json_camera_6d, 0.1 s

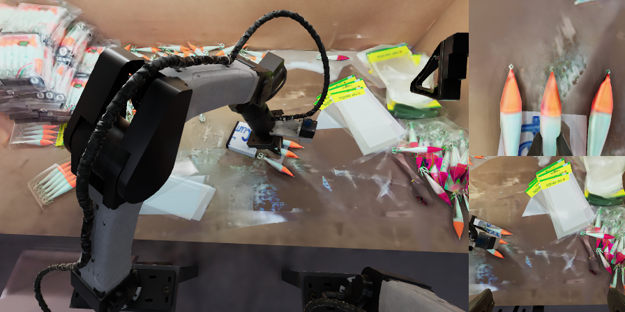R 287 -90 296, 4 -4 100, 100 3 -4, 93. L 111 -19 587, 48 55 69, -33 84 -44, 12. Camera 549, -2 -42 -91
{"right": {"position": [0.287, -0.090, 0.296], "rotation": [0.025, -0.999, -0.041, 0.999, 0.027, -0.044], "gripper": 0.093}, "left": {"position": [0.111, -0.019, 0.587], "rotation": [0.813, 0.019, -0.582, -0.333, 0.836, -0.437], "gripper": 0.012}}

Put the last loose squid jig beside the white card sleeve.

{"right": {"position": [0.286, -0.090, 0.296], "rotation": [0.025, -0.999, -0.041, 0.999, 0.027, -0.044], "gripper": 0.093}, "left": {"position": [0.111, -0.018, 0.588], "rotation": [0.811, 0.019, -0.584, -0.332, 0.838, -0.434], "gripper": 0.010}}
